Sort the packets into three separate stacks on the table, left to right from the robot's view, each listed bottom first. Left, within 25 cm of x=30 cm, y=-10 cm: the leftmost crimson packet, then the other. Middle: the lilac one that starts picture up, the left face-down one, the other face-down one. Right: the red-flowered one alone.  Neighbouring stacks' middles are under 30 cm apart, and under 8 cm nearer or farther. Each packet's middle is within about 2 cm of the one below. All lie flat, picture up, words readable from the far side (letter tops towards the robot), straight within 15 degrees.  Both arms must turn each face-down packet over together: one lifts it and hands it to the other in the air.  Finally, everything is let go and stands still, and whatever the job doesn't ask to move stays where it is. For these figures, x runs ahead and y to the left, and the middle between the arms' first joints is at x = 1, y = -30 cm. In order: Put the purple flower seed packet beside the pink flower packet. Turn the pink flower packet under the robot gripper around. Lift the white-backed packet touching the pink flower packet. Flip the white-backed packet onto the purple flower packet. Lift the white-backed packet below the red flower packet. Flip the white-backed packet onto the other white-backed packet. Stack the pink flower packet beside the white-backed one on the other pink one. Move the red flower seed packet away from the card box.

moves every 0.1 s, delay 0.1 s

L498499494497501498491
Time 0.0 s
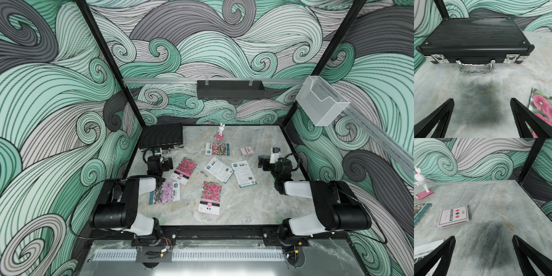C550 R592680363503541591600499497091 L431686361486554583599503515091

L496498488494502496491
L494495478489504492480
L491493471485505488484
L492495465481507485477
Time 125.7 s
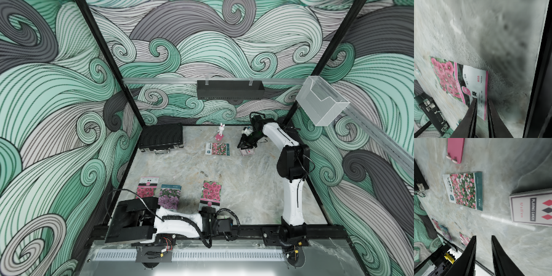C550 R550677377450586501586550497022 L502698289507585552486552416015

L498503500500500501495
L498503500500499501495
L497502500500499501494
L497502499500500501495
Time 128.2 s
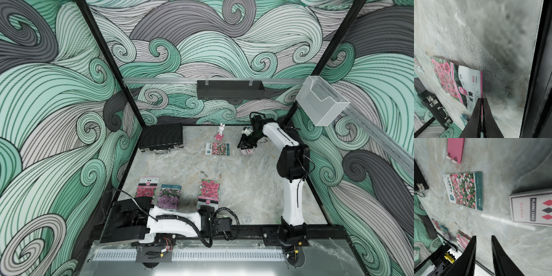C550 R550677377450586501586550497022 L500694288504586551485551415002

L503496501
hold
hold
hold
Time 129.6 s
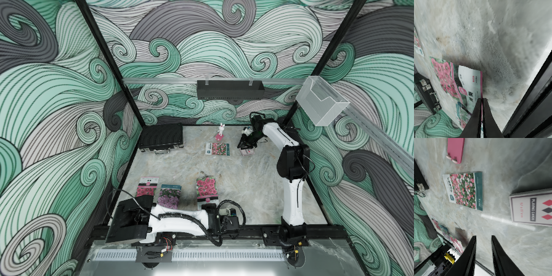C550 R550677377450586501586550497022 L502687289495586551513551415002

L481496508502471504500
L480498510501471504500
L481500509501471505500
L481502509500471504500
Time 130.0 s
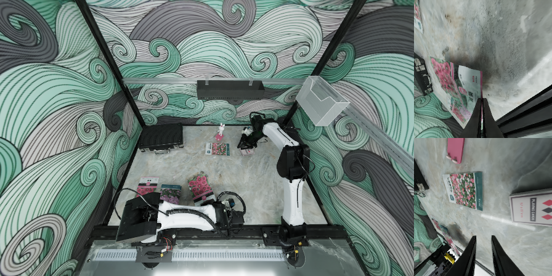C550 R550677377450586501586550497022 L500684292482585549537552423002

L480504508499471504500
L478504509499471504500
L479504509499472504500
L479504510498472504500
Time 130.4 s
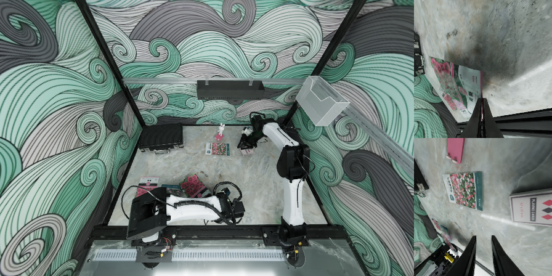C550 R550677377450586501586550497022 L497684297469585543558553437002

L478504510498472504500
L477504510498472504500
L476504510498473504500
L475504510497473504500
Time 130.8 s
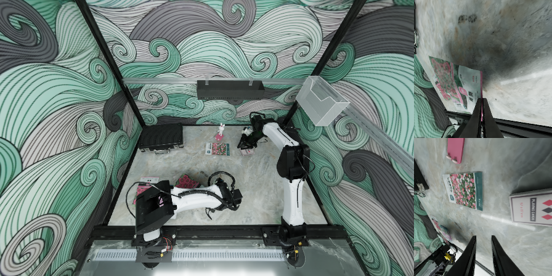C550 R550677377450586501586550497022 L493684303460585533574552457002

L474503511497473504500
L473503511497473504500
L472503510496473504500
L471504510496473504500
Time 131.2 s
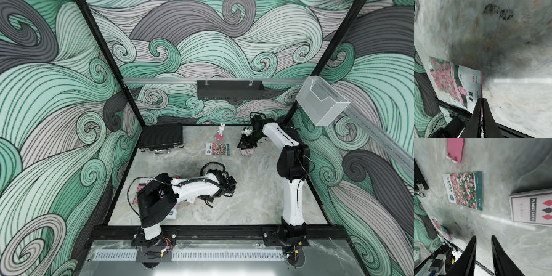C550 R550677377450586501586550497022 L487684310454586522584550479002

L471504510496473503500
L470504510495474503500
L470503509495474503500
L468503509495474503500
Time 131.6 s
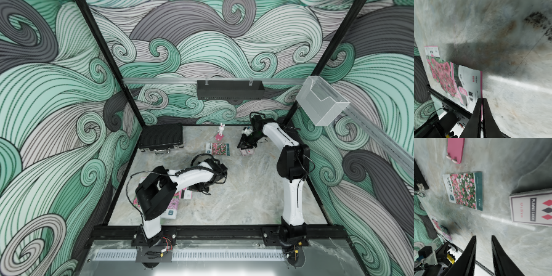C550 R550677377450586501586550497022 L480684317452587509588548504002

L467503508495474502500
L466503507494474502500
L466503507494474501500
L466504507494475501500
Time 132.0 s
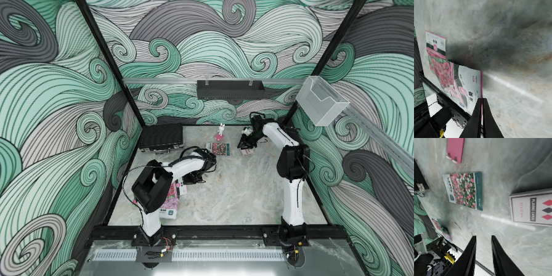C550 R550677377450586501586550497022 L470684324453588496584546529002

L465504506494475501500
L465504505493475501500
L465504504493475500500
L464504503493475499500
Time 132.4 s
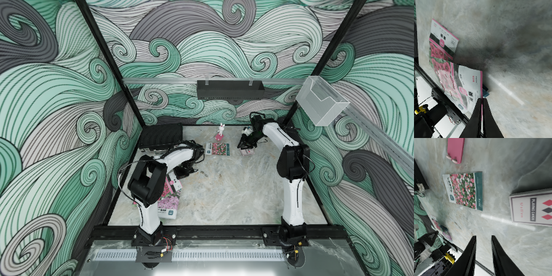C550 R550677377450586501586550497022 L459684330458590485574543552002

L463504501493475499500
L463504500493475498500
L463504500493475498500
L463504499492475497500
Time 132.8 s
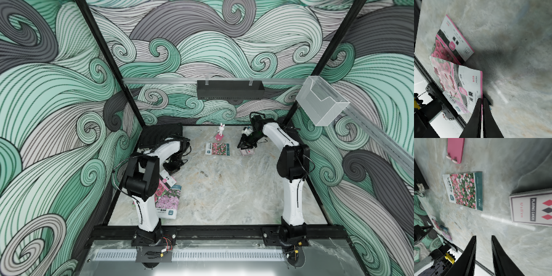C550 R550677377450586501586550497022 L446684335466591475558541571002

L463504498492475497500
L463504496492475496500
L463504494492475495500
L464504493493475495500
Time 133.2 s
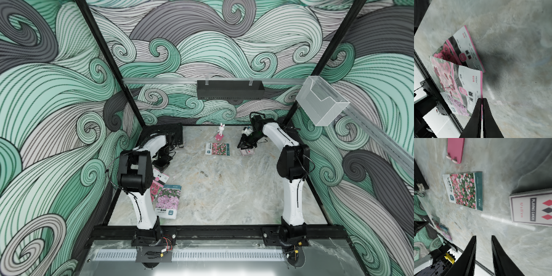C550 R550677377450586501586550497022 L432684339477592468537538585002

L464504493493475494500
L467505491493477494500
L471505490492479494500
L484505489492485494500
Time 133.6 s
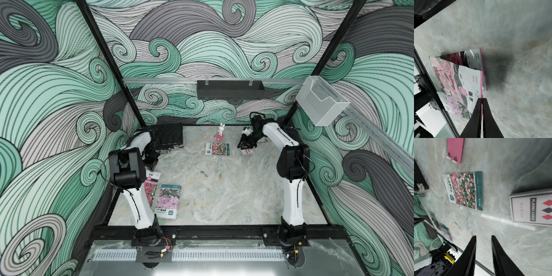C550 R550677377450586501586550497022 L417684341489593465515536592002

L490510489492488494500
L494514489492490494500
L497514490492492494500
L499516490493495495500
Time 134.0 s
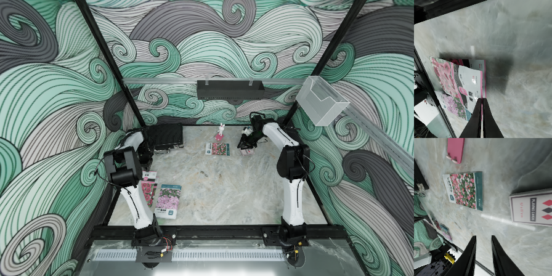C550 R550677377450586501586550497022 L411685341496593464504536593002

L503516491494497496500
L505517492494499496500
L505519492494499496500
L506519491493499496500
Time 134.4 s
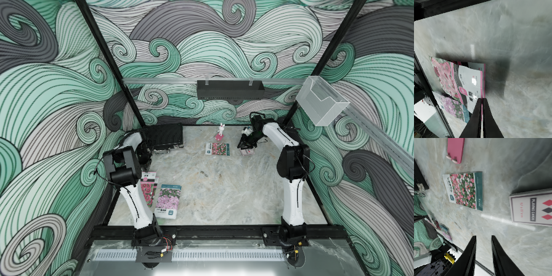C550 R550677377450586501586550497022 L410687341497593464501536593002

L506519490493499496500
L506520490493499496500
L506520489493499496500
L506518489493499496500
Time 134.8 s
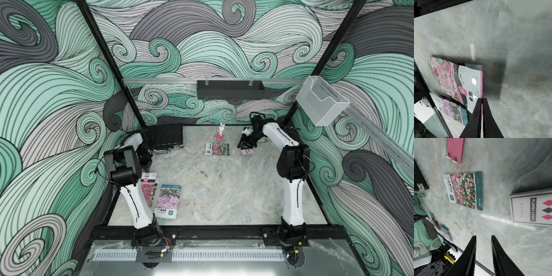C550 R550677377450586501586550497022 L410690341498593463501537593002

L506515490494499496500
L505513490494499496500
L505512489494499496500
L505511489493499497500
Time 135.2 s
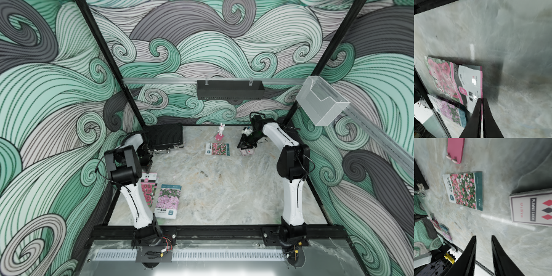C550 R550677377450586501586550497022 L410691342498593464501536593002

L506511489493499496500
L505509490494500497500
L504505491495500497500
L502501494497500499500
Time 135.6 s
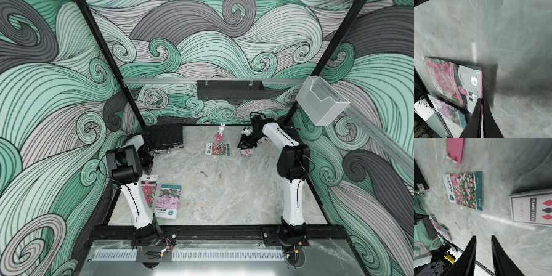C550 R550677377450586501586550497022 L411694340500592460501540592002

L501499497
L501499497
L500499498
hold
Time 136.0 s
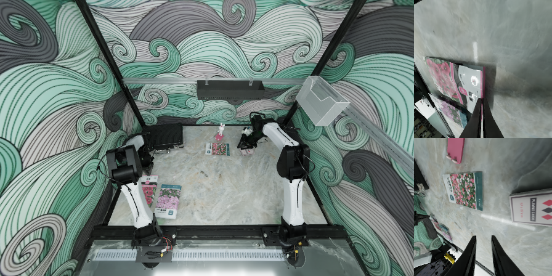C550 R550677377450586501586550497022 L411694339500591459502541591002

hold
hold
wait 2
L500500501500500500508
L500500501500500500508
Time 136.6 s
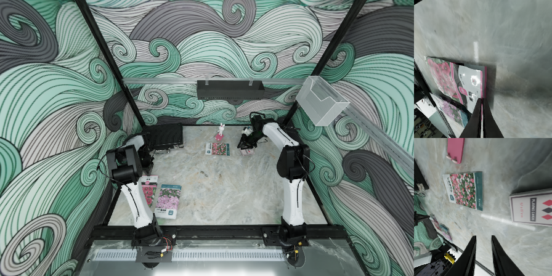C550 R550677377450586501586550497022 L411694339501591458502542591002

L499499501500500500507
hold
L499499502
L499499502
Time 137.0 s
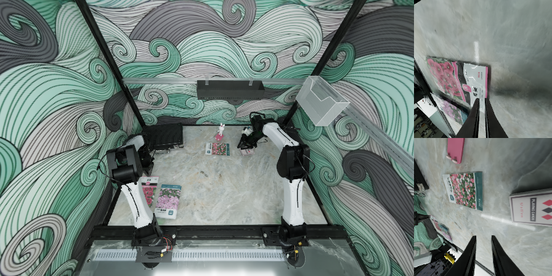C550 R550677377450586501586550497022 L411694338501590457502543590008

R497504507 L499488507
R495507514 L499478512
R492514522500501500500 L501467504505499501531
R491520523 L505462490506498501531
R490520519 L508461480507497500517
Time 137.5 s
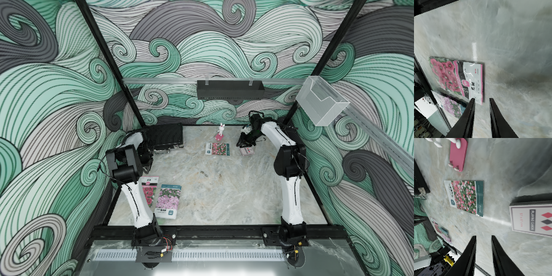C550 R550679382449586503586551497022 L410689342500592460501540592030

R490520516498502500500 L508457474511496501532
R491519514 L507459470513495502531
R491520514 L507464465514495502517
R493515510 L505476479512496501500
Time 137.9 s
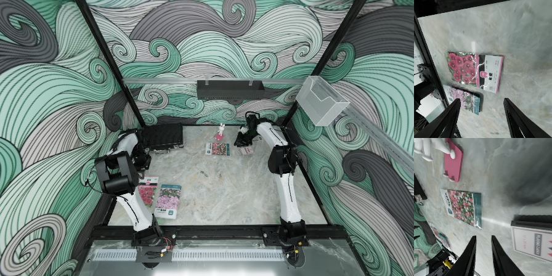C550 R547685389449586503586551496022 L412677332501594467498533594069

R496510504 L505480480514497501518
R497504498 L505484479515497501517
R498499499 L506483473516497501509
R497499500 L504482480516497502500
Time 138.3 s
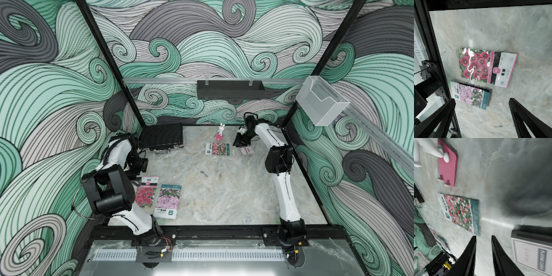C550 R547689390449586502586551495022 L414670322502597475493525597087

R497499500 L503486486515498502500
R498500500 L503493490513499501500
R498501500 L503496491511500501500
R500502500 L502495494511500501500
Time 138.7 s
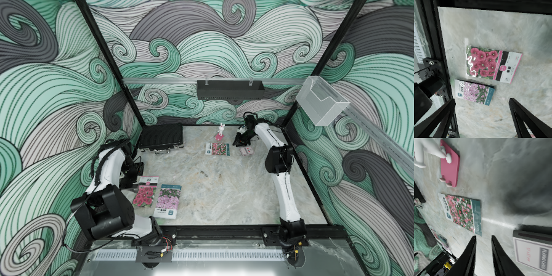C550 R546688390449586502586551495022 L414666315502599485488515598087

L502495496511501502500
R501502500 L501496497510501502500
R501502500 L501497498509501502500
L500497499509501501500
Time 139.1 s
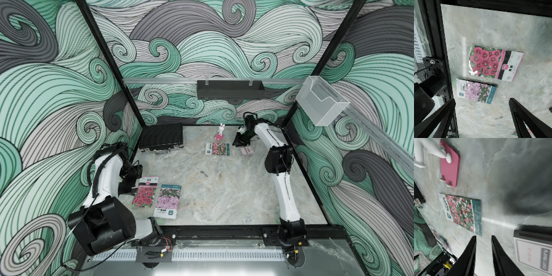C550 R546688390449586502586551495022 L415664311501600491487509599087

L500498498509501501500
L500498500508501501500
L500499503507502502500
L500499505506502502500
